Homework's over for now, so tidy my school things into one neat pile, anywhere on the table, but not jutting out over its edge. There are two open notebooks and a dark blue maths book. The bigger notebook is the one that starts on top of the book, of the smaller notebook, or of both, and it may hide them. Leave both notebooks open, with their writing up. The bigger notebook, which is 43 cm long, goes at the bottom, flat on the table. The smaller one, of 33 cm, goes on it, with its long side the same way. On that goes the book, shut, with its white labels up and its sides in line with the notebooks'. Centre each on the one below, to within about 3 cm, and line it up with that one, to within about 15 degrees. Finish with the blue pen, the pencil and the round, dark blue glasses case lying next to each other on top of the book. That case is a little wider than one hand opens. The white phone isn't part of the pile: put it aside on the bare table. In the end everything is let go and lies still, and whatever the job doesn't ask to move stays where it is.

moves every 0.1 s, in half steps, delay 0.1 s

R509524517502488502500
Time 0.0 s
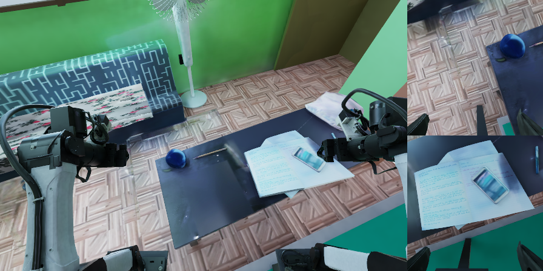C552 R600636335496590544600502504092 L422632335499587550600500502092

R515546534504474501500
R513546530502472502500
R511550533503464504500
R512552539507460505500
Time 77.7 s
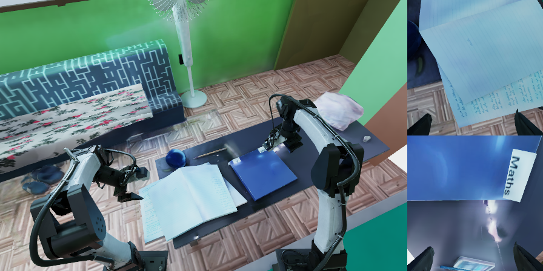C552 R586686381519598505457504590084 L435682327559581504509498400086

hold
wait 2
R468502501497502509500 L504500514500500498500
R437504498495504517500 L507502529501500494500
R413504497494508525500 L508504541502498490500
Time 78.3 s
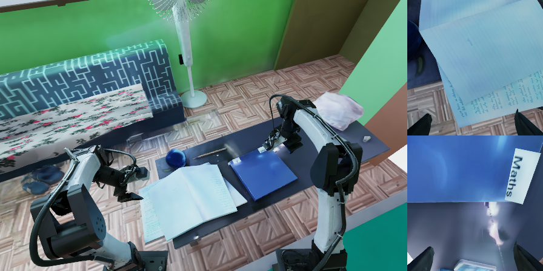C552 R586687381517599503457505590084 L435682327559581504509498400086

R396504496494510529500 L512502555504498487494
R390502497493512531500 L517498560506498485494
R392502494493514531500 L518494562506496485500
R392502494493514531494 L520496562505496483500
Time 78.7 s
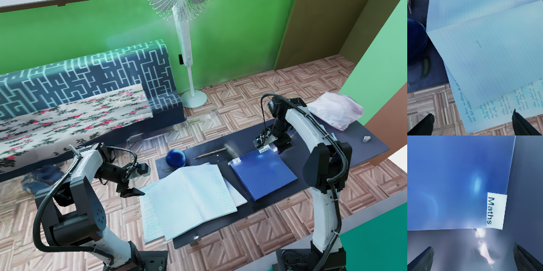C552 R572688381504600499459502591084 L435683332562578504510497401081

R391502490491514532494 L520496562505496483500
R391500490489514534500 L522496561505498483500
R391500490489514534500 L520496562505498483494
R391500490489516534500 L520496562505496483494
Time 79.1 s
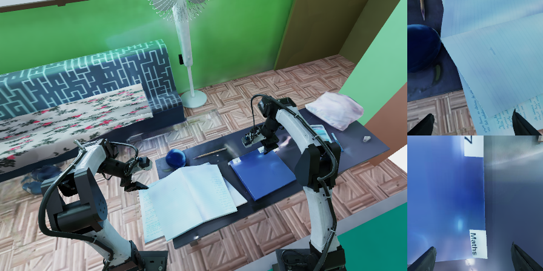C552 R557688380489599496463499593078 L437684339566575505512496401079

R389500489489514532500 L522496561505496483500
R387498489489514532495 L522496561505496483500
R389498489487514532495 L522496561505498483500
R389498491487514534500 L522496561505498481500
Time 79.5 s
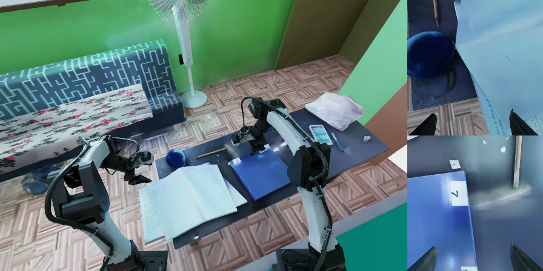C552 R541689379474596492467499594075 L439685346570571507514497401075

R390498493489514534500 L522496561505498481493
R389496491487514534500 L523498559505498481493
R389496487485514533500 L523498559507496483500
R389496487485514533494 L523498557505496483500
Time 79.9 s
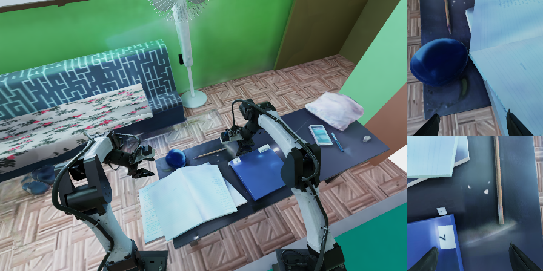C552 R526690379459591491472497596074 L440686353574566509515497401069

R390496484485514533494 L523498555504498483500
R392494482483514533500 L523498555504498483500
R395500476479512532500 L522502553504498483495
R398510471474512530500 L524504549505498483495
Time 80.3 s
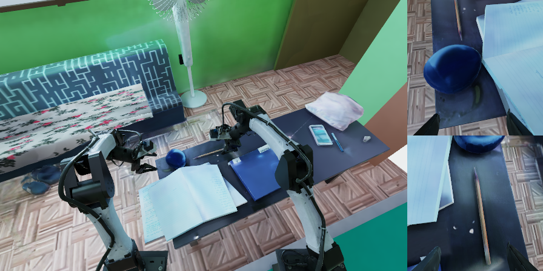C552 R509688381443582494478492597069 L442686360577563511516497401068

R398516469472510529500 L523506547505498483500
R400520467470510529495 L523508543504498485500
R400520469472510529495 L522510539502500488500
R406518466469510525500 L522510535502500488500
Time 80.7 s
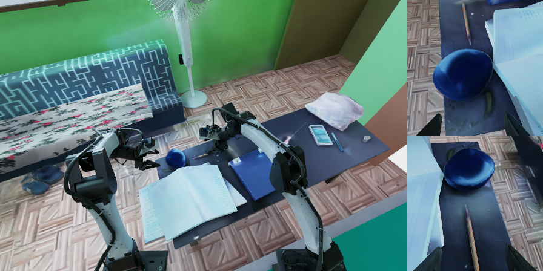C552 R495687381432573494482491598066 L444688364580559513518498402064

R418526464469508521500 L521514529502500490500
R430534468472508516500 L520516523502500490500
R445538470474506512500 L521514519503500491500
R459538470475504508500 L520514513501502492500
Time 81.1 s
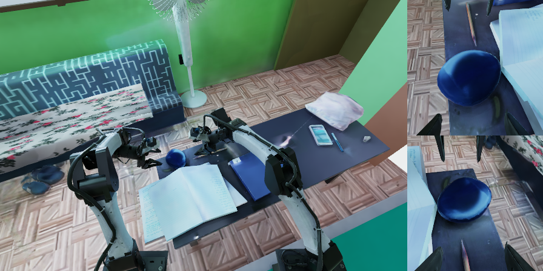C552 R480688380421561494487494599064 L445690368580558514518499402064

R469540472478502503500 L521518507497502490500
R478540475482502501500 L519522505497502490500
R482540476486500500500 L519522505497502492500
R484538476486500500500 L519520503497502492500
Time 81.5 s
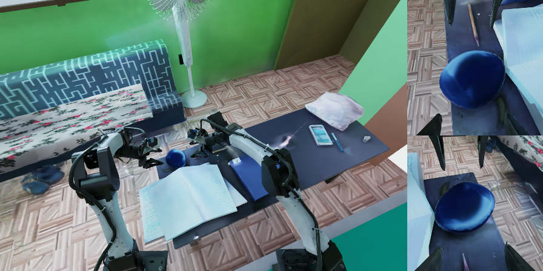C552 R476692379419558493489498599064 L446691369581557515518500402064

R484538476488500498500 L518520501497502492500
R484538476488500498500 L518522499495502493500
R484538476488498498500 L520524497495500491500
R486534476490498498500 L520524497495502491500
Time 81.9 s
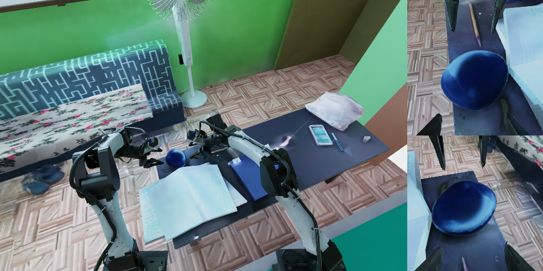C552 R475694379419558492490499599064 L446692370581557516518501402064

R488528477490498498500 L517520495493502491500
R489518479492500499500 L518514497495502493500
R489514481492500499500 L516512500497502492500
R491516479492500499500 L516512498497502492500
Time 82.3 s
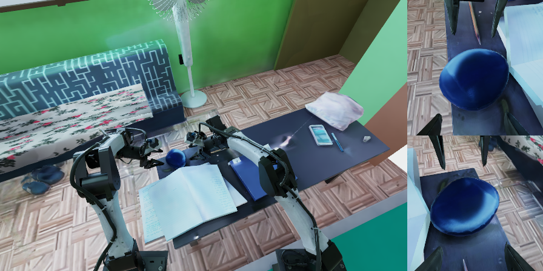C552 R474697379419558492490499599064 L446693370581557515519500402064

R491514479492498499500 L516512498495502493500
R493510483492498499500 L514510498495502493500
R495500491 L510508498
R499502496 L503500504
